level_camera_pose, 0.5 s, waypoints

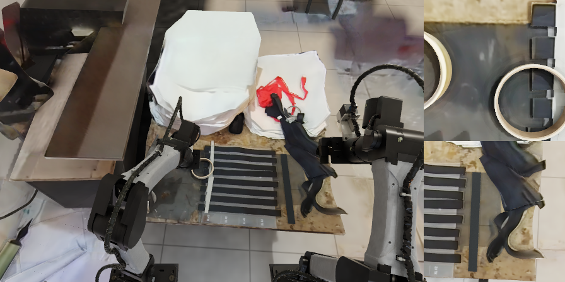R 342 593 364, 2 88 47, 100 -2 0, 93. L -81 820 458, 6 93 36, 100 -4 -7, 30. Camera 903, 0 83 56, 100 -1 0
R585648341502588547600498500093 L480705365506593536600496493030

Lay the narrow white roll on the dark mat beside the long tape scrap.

L482721367511593535599491492029
